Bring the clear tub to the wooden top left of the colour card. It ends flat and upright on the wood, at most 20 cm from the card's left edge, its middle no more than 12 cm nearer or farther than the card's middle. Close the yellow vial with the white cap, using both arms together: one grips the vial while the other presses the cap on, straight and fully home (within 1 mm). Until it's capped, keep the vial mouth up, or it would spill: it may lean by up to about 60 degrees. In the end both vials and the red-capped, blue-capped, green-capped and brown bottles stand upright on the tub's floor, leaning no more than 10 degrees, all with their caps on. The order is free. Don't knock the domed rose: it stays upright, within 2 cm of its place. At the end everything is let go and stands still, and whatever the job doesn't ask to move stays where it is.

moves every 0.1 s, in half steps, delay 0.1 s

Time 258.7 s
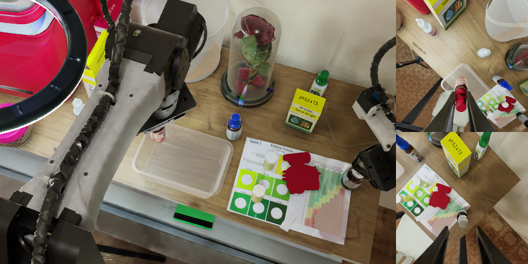C562 R572670324480590538589501545048 L483660338488597523588499548022

L503512508504500498490
L506526519506500497490
L508558521506500497490
L508584519506500497490
L505594511502500498490
L505588509502500498490
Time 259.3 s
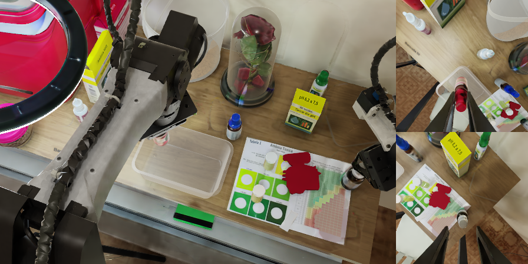C562 R572670324480590538589501545048 L483669339488597523588499548022

L503564508502500498490
L502546502500500500490
L502526502
L502516500
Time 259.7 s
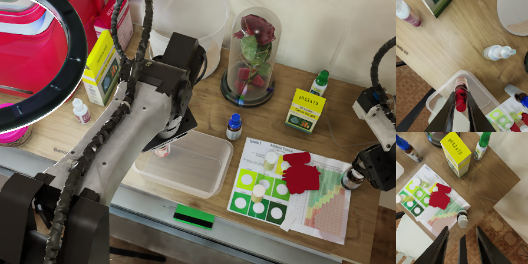C562 R572670324480590538589501545048 L483678339488597522588500548022

L500512498
L498514496
L498514496
L498512496
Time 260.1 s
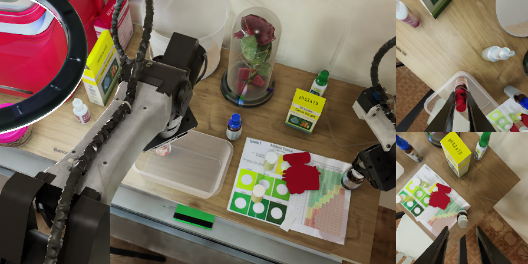C562 R572670324480590538589501545048 L484678340488597523588499548022

L498510496
L498506498
L500504498
hold
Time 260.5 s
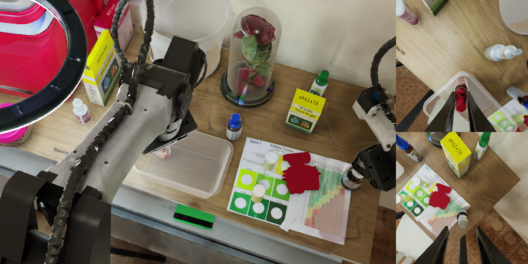C562 R572670324480590538589501545048 L483680339488597522588500548022

hold
hold
hold
L500498500500500500514
L498498500500500500511
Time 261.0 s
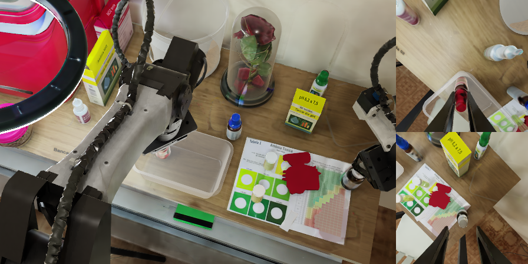C562 R572670324480591538589501545048 L483680339488597522588500548023

L498498500500500500507
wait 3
L499488494498500500500
L495478487494502501500
L502452486496506502500
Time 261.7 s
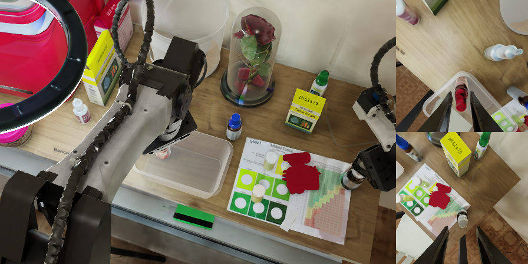C562 R572670324480591538589501545048 L483680339488597522588500548032

L511426491498510500500
L531416490506522499500
L550418484510536497500
L579430465514558498500
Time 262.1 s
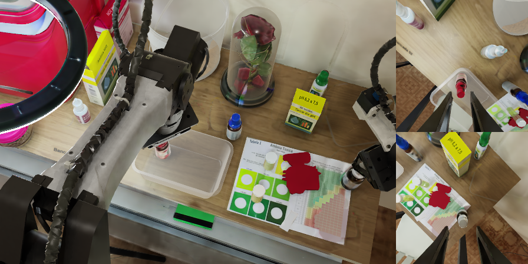C562 R572670324480591538589501545048 L485674338488597522589501545032

L598434455517574496500
L610458452519584494507
L617476461519590490507
L621488464519590490507
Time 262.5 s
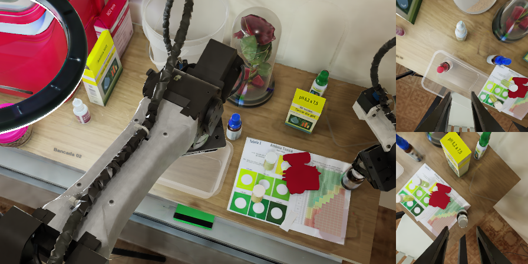C562 R572670324480591538589501545048 L498668330496596529599500512037

L623486464521592488500
L621480464524588487500
L617474463524586485500
L600480471524576485505
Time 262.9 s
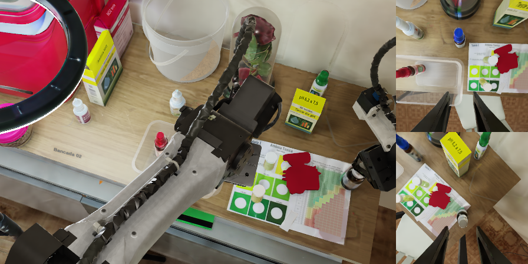C562 R572670324480591538589501545048 L514672322510595531595500469042

L587492478522566486505
L566500483517554488500
L555502490513544489500
L541496493509532489500
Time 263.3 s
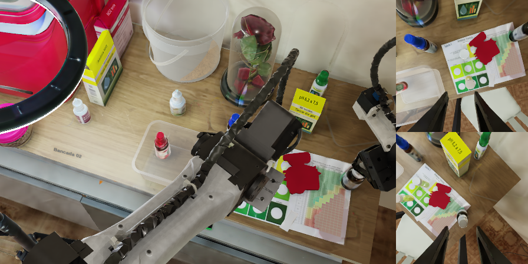C562 R572670324480591538589501545048 L524676317520593531582501443046

L533496494507522491500
L525494495505514493500
L523490497503512492500
L522488499503510490500
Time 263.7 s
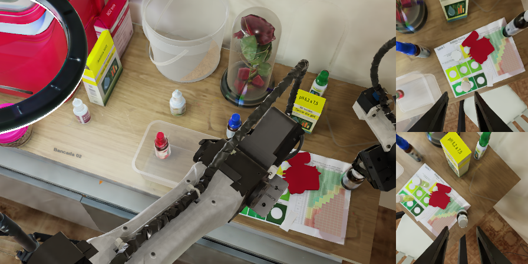C562 R572670324480591538589501545048 L526677317523592531577502436046

L520488498503508490500
L520488498503506490500
L518488498501506492500
L516488498501506492500
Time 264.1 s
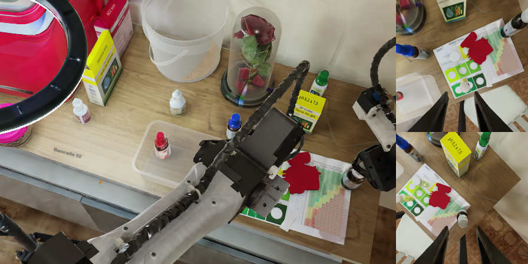C562 R572670324480591538589501545048 L527677317525592531576502435046

L512488499503504494500
L508490501
L504490500
L500492500
